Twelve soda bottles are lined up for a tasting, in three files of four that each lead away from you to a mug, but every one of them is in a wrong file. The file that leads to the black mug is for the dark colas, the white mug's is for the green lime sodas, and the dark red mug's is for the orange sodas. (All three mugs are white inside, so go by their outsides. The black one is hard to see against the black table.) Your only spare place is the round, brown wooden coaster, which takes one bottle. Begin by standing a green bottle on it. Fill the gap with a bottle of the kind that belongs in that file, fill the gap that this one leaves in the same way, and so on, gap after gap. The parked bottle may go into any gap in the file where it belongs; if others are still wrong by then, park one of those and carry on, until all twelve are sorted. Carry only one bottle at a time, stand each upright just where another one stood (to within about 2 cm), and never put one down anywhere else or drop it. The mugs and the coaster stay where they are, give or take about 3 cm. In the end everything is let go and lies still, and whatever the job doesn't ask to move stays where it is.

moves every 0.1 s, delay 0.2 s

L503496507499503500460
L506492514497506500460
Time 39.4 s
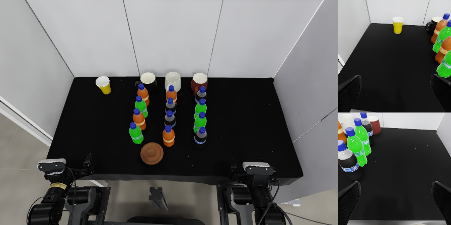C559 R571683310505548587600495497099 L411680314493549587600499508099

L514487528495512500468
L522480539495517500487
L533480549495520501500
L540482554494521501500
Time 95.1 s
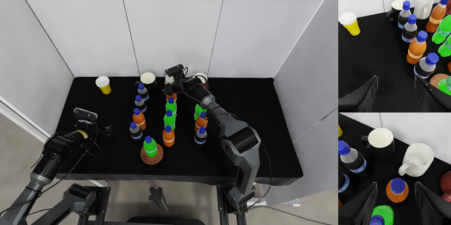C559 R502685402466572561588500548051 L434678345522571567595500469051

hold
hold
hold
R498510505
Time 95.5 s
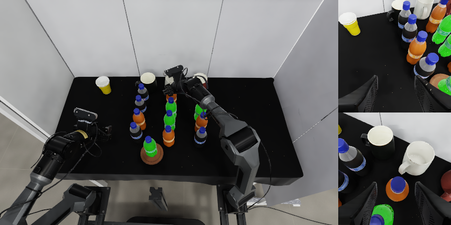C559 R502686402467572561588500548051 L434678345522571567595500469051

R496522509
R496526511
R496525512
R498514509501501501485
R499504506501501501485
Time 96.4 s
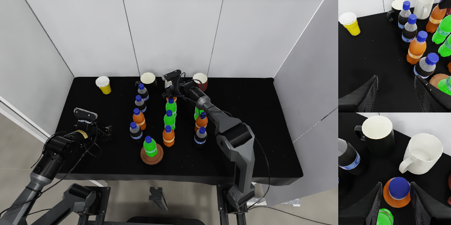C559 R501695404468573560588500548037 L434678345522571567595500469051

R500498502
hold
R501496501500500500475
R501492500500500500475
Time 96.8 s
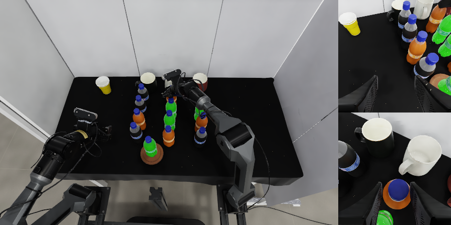C559 R500695405467572561588500547037 L434678345522571567595500469051

R506475499499501500484
R512459498499502500484
R528454498499505500484
R541454498502507501490
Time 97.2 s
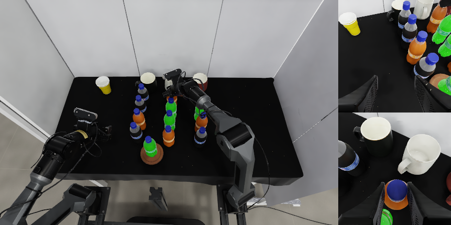C559 R503693405470575558589500546029 L434678345522571567595500469051

R557464497504510502490
R567476496504512502490
R566492496504513502490
R560502498505512502490
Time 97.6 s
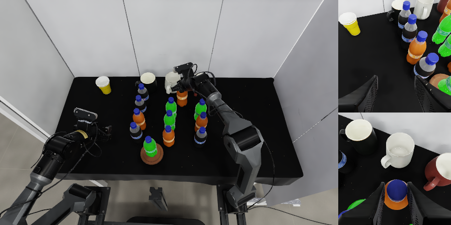C559 R520686403477577560593500536029 L434678345522571567595500469051

R542506500507509503490
R527507502508506503490
R512497504508503503490
R502487505508501502490
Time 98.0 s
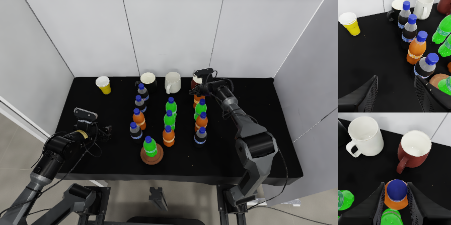C559 R539694401485577562597500523029 L434678345522571567595500469051

R499484504506500502490
R498484503505500501490
R498484503505500501490
R498484503505500501490
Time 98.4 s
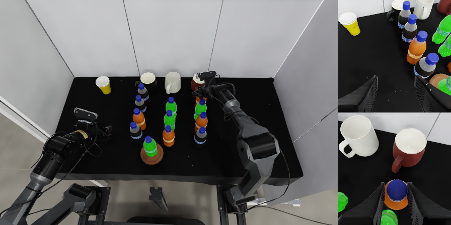C559 R539695402485575564597500522029 L434678345522571567595500469051

R498485503505499501490
R499488503504499501490
R499492502
R499496501
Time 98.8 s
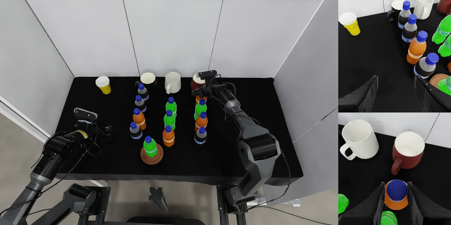C559 R539692402485573567597500522029 L434678345522571567595500469051

R499498501
R499498501
R499498501
hold
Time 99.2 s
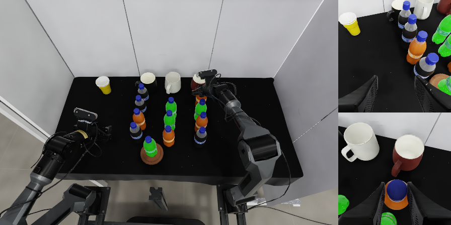C559 R539691402484573567597500523029 L434678345522571567595500469051

hold
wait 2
R500513499
R500524499
R500526498
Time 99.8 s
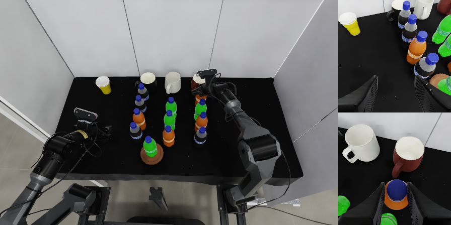C559 R539691403484572568597500523029 L434678345522571567595500469051

R500524497498501500490
R500516498497501499524
R501512498497501499524
R503499488494500498517
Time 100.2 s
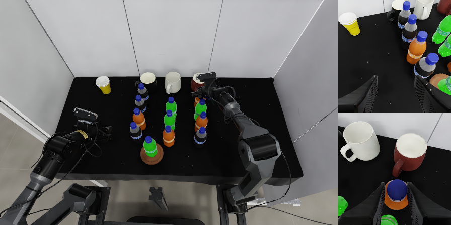C559 R539694403483570569597501523035 L434678345522571567595500469051

R503487477491499497500
R499484457491497497500
R493488442492495498500
R495503440494495499500
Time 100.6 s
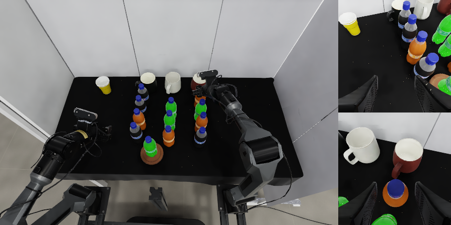C559 R539686399483570570597500523051 L434678345522571567595500469051

R501515445495497499500
R504521464494498498500
R503521481494499498500
R501519491494500498500
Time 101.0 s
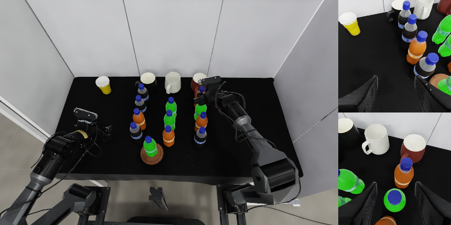C559 R538681383480569570596500528051 L434678345522571567595500469051

R501519493494500498500
R501519494494500498500
R501519494494500498500
R501516495495500498500
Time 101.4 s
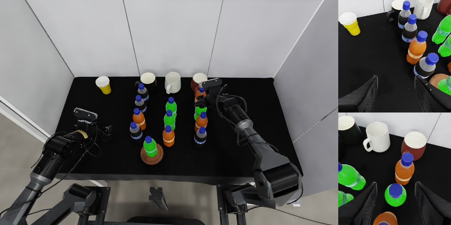C559 R538682382480569570596500528051 L434678345522571567595500469051

R500512496496500499500
R500509498497500499500
R501506499
R501504499
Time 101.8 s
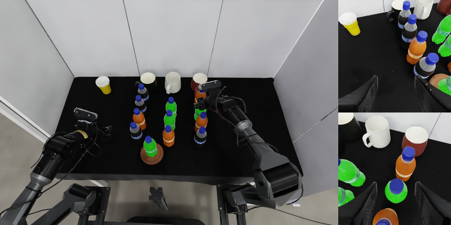C559 R538684381480571568596500528051 L434678345522571567595500469051

hold
hold
hold
hold
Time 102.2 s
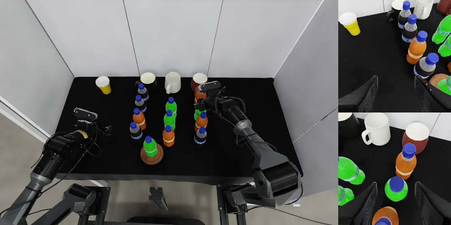C559 R538685381480572567596500528051 L434678345522571567595500469051

R499511505
R497522510
R496526512
R497523513
R498511509502500501485
R499502507502500501485
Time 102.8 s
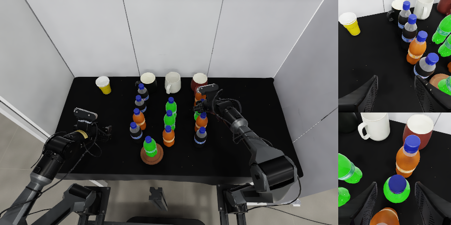C559 R537694383481574565596500528051 L434678345522571567595500469051

R499497504503500500492
R499495504
R500496504
R499496503
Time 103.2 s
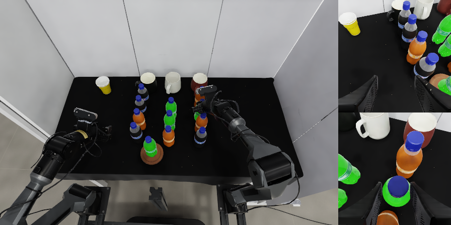C559 R537696384481574565596500528037 L434678345522571567595500469051

R499497502
R500498501
R500495501500500500475
R500493500500500500475
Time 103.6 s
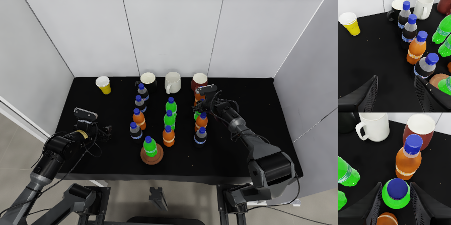C559 R537695384481572566596500528037 L434678345522571567595500469051

R497480501500499501485
R493467502501499501485
R482461509502496501485
R471458516504494502490
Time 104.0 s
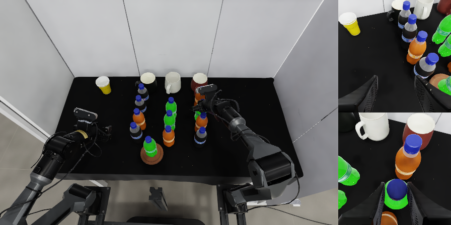C559 R537694384482575564596500528028 L434678345522571567595500469051

R460462526504492502490
R452468531504492502490
R448479535503492502490
R446486536503492502490
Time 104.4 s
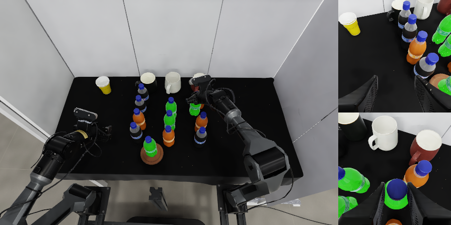C559 R526685391477574563594499535028 L434678345522571567595500469051

R449495532503492502490
R451501528503493502490
R460506518503494502490
R468508510503495502490
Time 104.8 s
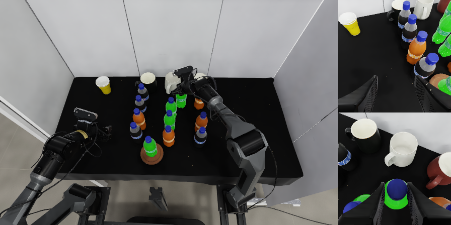C559 R509688403472574561590499543028 L434678345522571567595500469051

R481499505504497503490
R489487505505498504490
R494481505505499504490
R496482504504499503490
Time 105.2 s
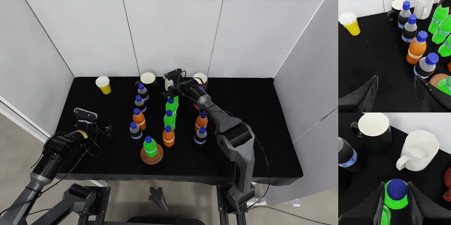C559 R502695404470575558588499547028 L434678345522571567595500469051

R496482504505500503490
R497481504505500503490
R497483503504500503490
R497485502503500503490
